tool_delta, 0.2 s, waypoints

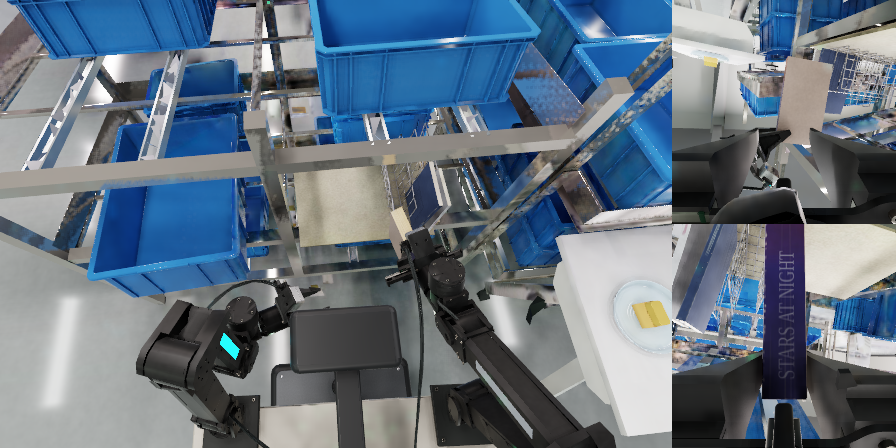R 173 793 279, -23 50 84, -93 13 -33, 28. L -34 865 166, 90 17 41, -43 14 89, 46. Camera 979, 0 92 38, 100 0 0

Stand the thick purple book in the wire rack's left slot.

R494483503507501510472 L500500500500500500501
